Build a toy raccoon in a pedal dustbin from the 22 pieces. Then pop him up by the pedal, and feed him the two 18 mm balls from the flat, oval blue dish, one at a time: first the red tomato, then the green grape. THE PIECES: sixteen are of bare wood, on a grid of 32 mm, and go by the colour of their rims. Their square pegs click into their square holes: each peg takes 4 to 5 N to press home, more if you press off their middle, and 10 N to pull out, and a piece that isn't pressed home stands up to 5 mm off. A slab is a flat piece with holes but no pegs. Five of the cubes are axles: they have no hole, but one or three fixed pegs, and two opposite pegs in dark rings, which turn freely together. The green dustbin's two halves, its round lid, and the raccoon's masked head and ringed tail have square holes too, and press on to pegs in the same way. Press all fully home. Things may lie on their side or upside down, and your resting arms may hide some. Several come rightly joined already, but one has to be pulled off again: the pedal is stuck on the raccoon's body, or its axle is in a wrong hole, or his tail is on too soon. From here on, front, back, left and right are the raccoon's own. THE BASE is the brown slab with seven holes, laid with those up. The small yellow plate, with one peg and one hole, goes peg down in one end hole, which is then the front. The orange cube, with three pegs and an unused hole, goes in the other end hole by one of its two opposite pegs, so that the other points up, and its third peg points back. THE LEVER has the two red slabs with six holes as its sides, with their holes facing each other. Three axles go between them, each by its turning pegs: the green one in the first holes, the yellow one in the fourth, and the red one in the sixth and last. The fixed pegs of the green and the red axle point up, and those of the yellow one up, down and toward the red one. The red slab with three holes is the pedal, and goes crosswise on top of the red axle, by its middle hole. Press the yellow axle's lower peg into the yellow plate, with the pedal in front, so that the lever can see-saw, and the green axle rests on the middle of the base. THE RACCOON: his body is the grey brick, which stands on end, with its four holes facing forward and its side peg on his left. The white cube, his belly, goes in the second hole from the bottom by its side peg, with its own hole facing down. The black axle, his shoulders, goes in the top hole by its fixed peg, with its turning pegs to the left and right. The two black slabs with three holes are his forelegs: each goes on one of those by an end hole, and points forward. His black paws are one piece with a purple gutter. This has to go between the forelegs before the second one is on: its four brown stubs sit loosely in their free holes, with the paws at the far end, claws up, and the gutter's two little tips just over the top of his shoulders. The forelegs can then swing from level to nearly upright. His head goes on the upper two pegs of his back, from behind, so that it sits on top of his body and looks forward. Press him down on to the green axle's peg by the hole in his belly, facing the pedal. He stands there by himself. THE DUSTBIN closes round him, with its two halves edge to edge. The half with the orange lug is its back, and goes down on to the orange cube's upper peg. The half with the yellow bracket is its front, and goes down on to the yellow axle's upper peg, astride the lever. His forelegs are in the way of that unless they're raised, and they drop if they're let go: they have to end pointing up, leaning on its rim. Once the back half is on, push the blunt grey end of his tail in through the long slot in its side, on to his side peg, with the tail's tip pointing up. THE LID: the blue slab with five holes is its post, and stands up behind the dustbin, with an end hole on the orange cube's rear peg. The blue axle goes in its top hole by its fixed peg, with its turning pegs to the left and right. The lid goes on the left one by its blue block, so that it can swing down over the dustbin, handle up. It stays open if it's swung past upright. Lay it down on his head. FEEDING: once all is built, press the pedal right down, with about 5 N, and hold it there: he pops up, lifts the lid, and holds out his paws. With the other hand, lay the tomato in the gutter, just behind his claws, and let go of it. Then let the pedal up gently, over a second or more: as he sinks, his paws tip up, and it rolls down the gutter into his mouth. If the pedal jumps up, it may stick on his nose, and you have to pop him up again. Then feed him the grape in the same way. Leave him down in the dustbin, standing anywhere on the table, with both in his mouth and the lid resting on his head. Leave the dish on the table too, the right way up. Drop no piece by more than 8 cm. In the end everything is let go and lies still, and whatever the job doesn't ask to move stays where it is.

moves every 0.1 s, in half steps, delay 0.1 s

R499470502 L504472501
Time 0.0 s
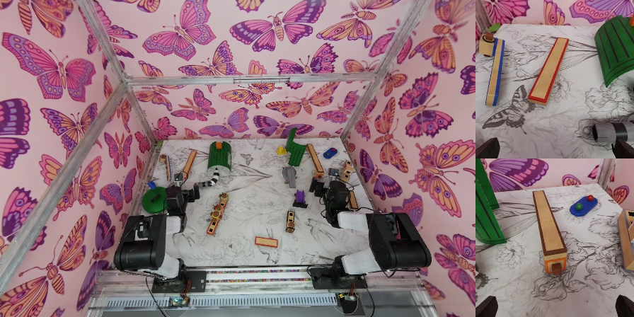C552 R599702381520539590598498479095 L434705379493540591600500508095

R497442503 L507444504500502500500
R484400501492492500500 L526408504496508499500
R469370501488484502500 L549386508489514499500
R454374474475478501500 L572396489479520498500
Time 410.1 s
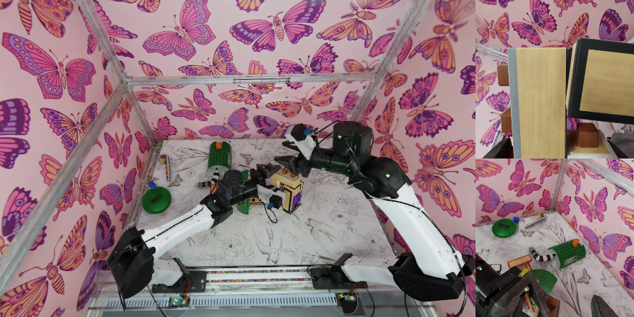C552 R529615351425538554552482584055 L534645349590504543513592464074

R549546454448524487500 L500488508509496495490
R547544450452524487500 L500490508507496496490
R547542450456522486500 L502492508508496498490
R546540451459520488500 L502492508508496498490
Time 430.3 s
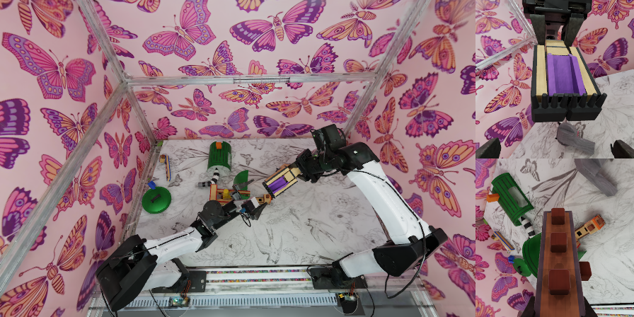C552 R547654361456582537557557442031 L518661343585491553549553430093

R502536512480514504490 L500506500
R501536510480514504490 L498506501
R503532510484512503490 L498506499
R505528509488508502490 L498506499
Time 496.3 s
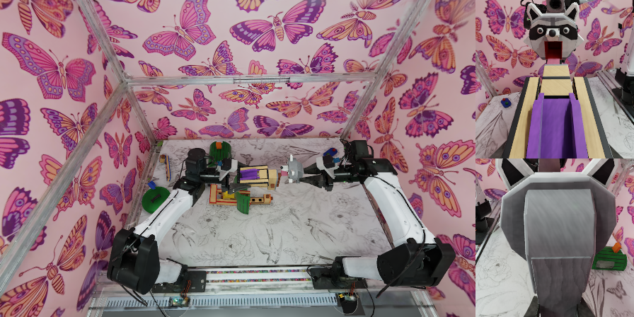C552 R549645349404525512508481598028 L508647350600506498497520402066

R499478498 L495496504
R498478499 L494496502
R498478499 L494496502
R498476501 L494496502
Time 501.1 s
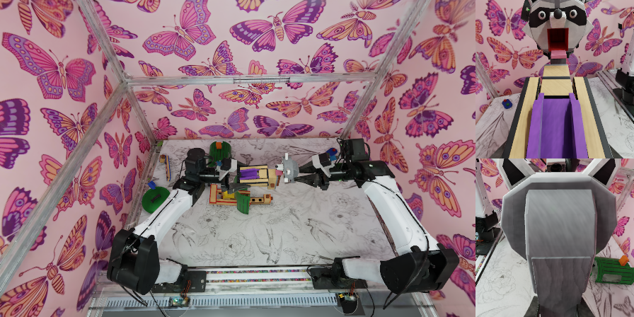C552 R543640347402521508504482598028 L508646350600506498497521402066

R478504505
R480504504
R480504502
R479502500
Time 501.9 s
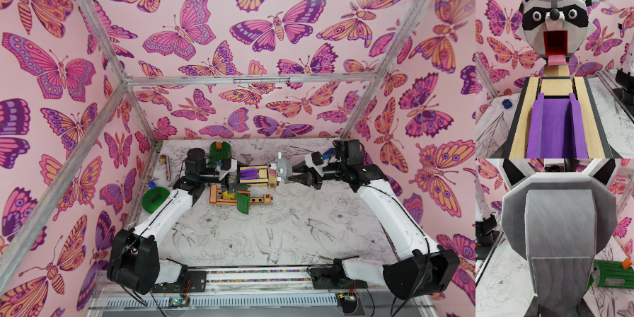C552 R538640347402521507504483598028 L508646350600506498497521402066

R496500499506502498490
R495502497
R495502497
R495502497506502498490
R495502497506502498490
R495502497506502498490
R495502497
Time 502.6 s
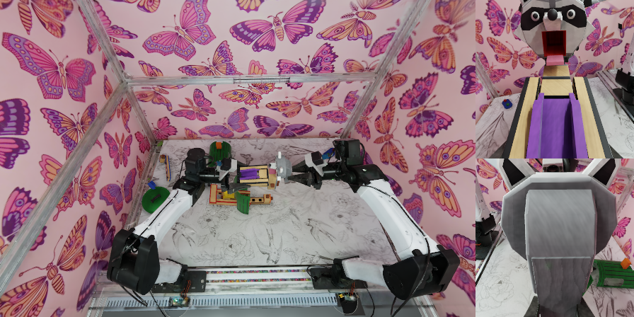C552 R538640348402521508505483598028 L508646350600506498497521402066

R495502497
hold
hold
hold
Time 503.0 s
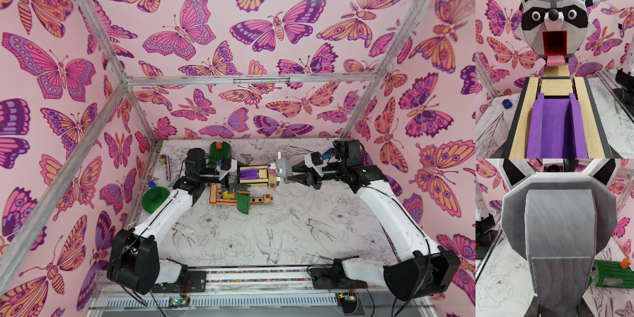C552 R538640348403521509505482598028 L508646350600506498497521402066

hold
hold
hold
hold
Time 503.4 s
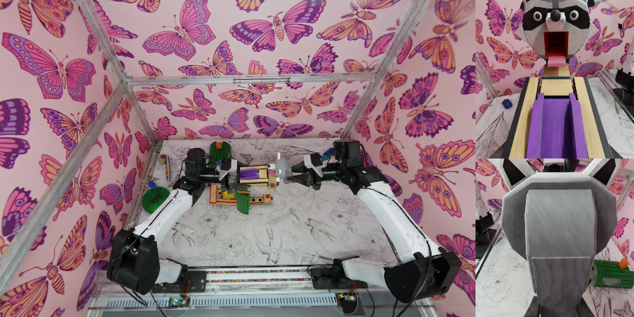C552 R538640347403521509505481598028 L508646350600506498497521402066

hold
hold
R498506501
R495510504502500501490
R493512504
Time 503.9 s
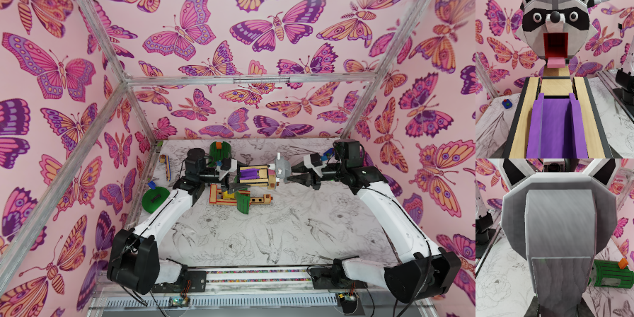C552 R537641347403521509505481598028 L508646350600506498497521402066

R493510504
R494506506
R495502506
R497500503
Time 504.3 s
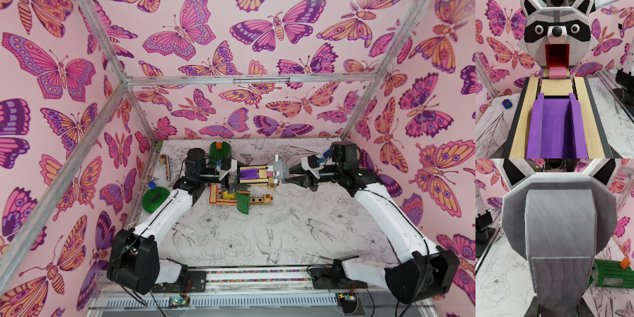C552 R536643348403521509505480598028 L508646350600506498497521402066

R499498502
hold
hold
hold
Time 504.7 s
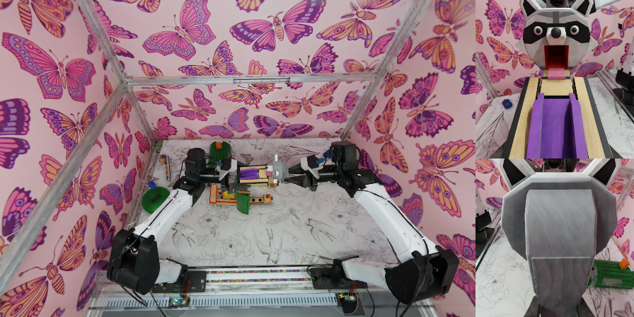C552 R536644348403521510505480598028 L508646350600506498497521402066

R501500502498502501490
hold
hold
R496500501
R491500499500498500490
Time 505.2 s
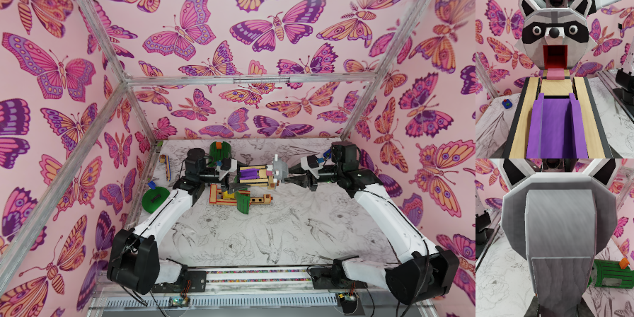C552 R536644348403520510506480598028 L508646350600506498497521402066

R487500498
R487502498502496499490
R487502500
R485502498500494500490
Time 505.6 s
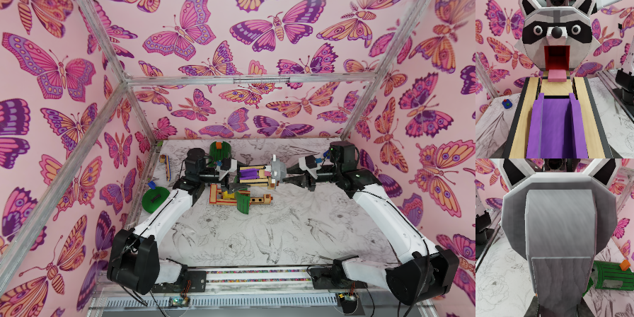C552 R534643348403521509505479598028 L508646350600506498497521402066

R489504497
R491502497
R493502498
R494502500 L499500504
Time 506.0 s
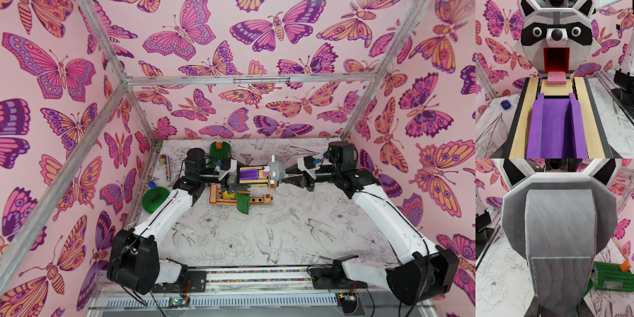C552 R533643348403521509505479598028 L508646349600505497496521402066

R494502500
R494502500
R494502500
R494502500
R496502499
R495502497
R497500497
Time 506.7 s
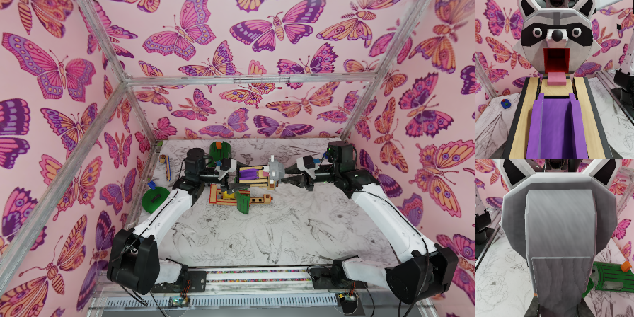C552 R533644348403521509504479598028 L508647350600506497496520402066

R497498497
R497498497
R497498497
R497498497
R497498497
R496498495
R498498494
R498498494
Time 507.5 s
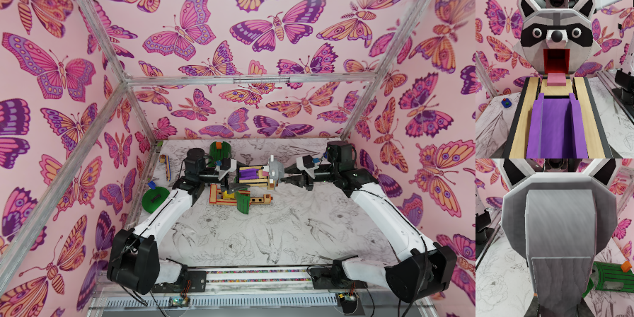C552 R533644348403521508504479598028 L508647350600506498497520402066

R498498494
R498498494
R498498494
R498498494
R498498494
R498498494
R498498494
R501498496
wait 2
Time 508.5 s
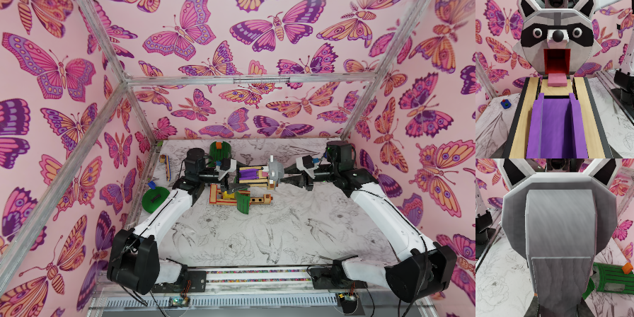C552 R533644348402521507503479598028 L508647350600506497496521402066

hold
R494500495 L507498496500502500490
R490500495500498500490 L512498490502504499490
R485500492499496502490 L515496487502506499490
R485500492 L517496487502506499490
R480500489499494502490 L520494483502508499490
R476500484499492502490 L523494478504510499490
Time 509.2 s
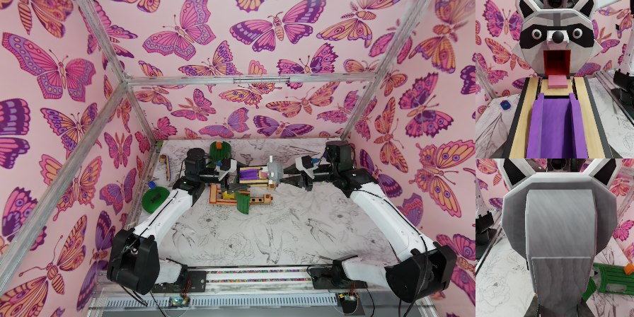C552 R532644347402521507502480598028 L508646349600505497495521402066

R473500481499490504490 L527492473503512497490
R470500478499488504490 L531492470505516496490
R470500476499486504490 L531492470505516496490
R471502473499486504490 L530494468504516499490
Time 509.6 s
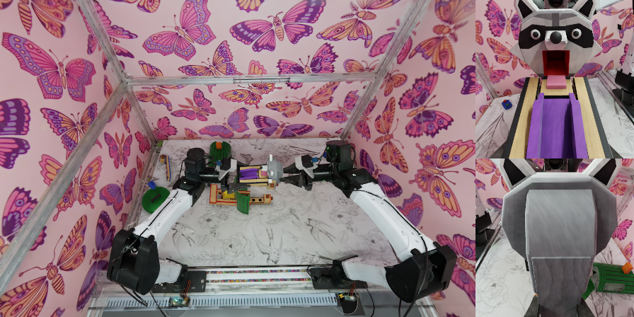C552 R532643348403521508504480598028 L508646350600505498496521402066

R471502473499486504490 L530494468504516499490
R471502473499486504490 L530494468504516499490
R477502480499490502490 L522494477504512499490
R483502484499492502490 L518496482502508499490
R486502488499496502490 L513498488502506499490
R488502489 L511498488502506499490
R491502492498498501490 L508500491500504500490
R494502495500500500490 L505500494
R499504498500502500490 L500502500500500500490
hold
R500504500 L500502500
R502504501500504500490 L499502502
R502504499 L499502502
L498502501
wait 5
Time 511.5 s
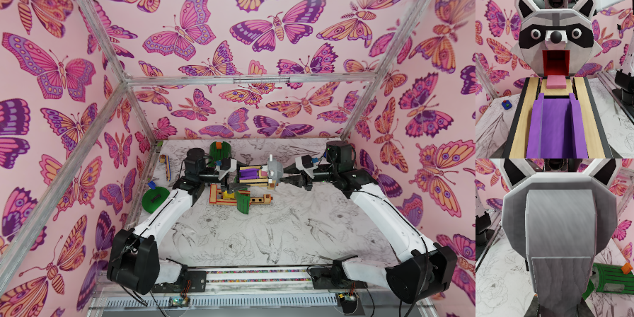C552 R532643348402520508504479598028 L508646350600505497496521402066

R501504504
R501504504
R501504504
R501504504
R501504504
R501504504
R501502504
R501504504
R501502504
R501504504
R501504504
R501502504
R501502504
R501502504
R501502504
R501504504
R501502504
R501502504
L500502500498498501527
